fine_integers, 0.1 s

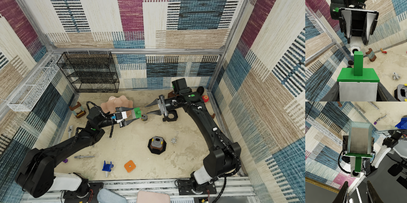R 276 -55 345, -6 96 -29, -77 -22 -59, 29. L 290 12 295, 23 -97 5, -81 -22 -54, 47. Camera -132 -73 893, 64 -1 -77, -3 -100 -1
27606,-5541,34489,-17472,7840,6594,2910,29039,1208,29502,10746,-15215,18114,4730

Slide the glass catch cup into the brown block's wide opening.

27602,-5539,34494,-17470,7836,6597,2882,29066,1020,30253,9987,-15448,18641,3598
